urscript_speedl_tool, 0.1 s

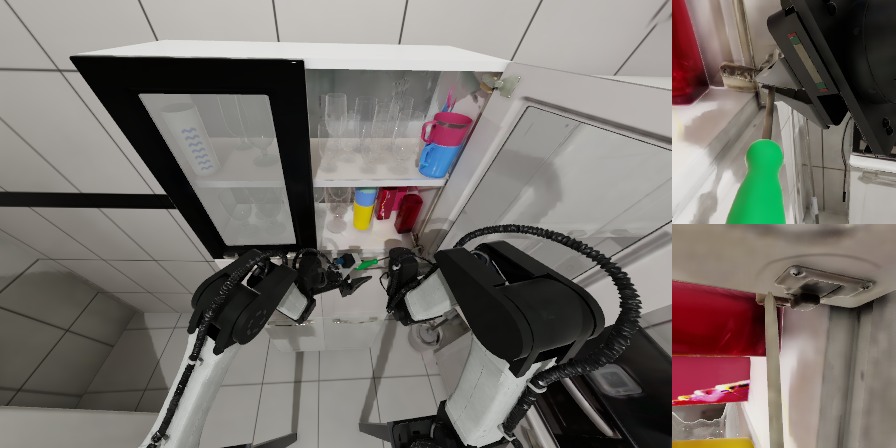R 224 530 389, 34 34 88, 13 91 -40, 5. L 97 546 333, 94 7 35, 34 10 -94, 51. Camera 582, 1 72 70, 100 -2 0

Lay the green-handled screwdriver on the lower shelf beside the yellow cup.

speedl(in_tool([-0.002, 0.004, 0.000, -0.03, -0.01, -0.02]), a=5) # right
rq_move(255) # right
speedl(in_tool([-0.024, 0.015, -0.192, -0.03, -0.05, -0.05]), a=5) # left
rq_move(115) # left
